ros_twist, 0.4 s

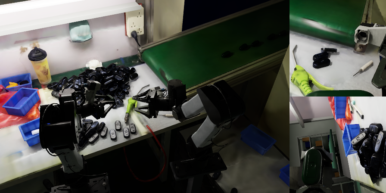R 258 -39 147, 43 89 -16, -16 -10 -98, 56. L 282 68 164, 40 -91 -13, -89 -42 18, 56. Camera -576 127 935, 73 -18 -66, -24 -97 0

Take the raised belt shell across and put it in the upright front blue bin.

right_twist: {linear: {x: 0.024, y: -0.019, z: -0.002}, angular: {x: -0.43, y: 0.15, z: -0.12}}
right_gripper: {position: 0.061}
left_twist: {linear: {x: 0.006, y: 0.099, z: 0.000}, angular: {x: 0.21, y: 0.47, z: 0.48}}
left_gripper: {position: 0.052}
